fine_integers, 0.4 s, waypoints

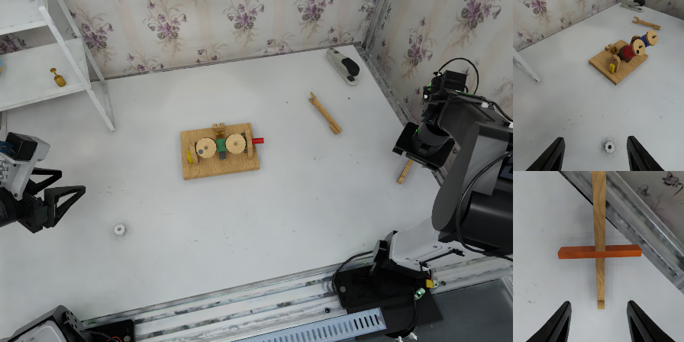R 241 -467 75, 21 -23 -95, -73 -69 1, 55. L 245 259 207, 60 -60 -53, -71 -71 0, 60. Camera -115 -8 712, 52 -12 -84, -21 -98 0
24063,-46659,7484,27400,-11760,4251,5473,24503,25882,20676,22822,-9457,12571,5972

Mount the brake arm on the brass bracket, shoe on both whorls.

25208,-47959,7306,27071,-11349,5056,5545,24488,25875,20660,22822,-9458,12569,5968
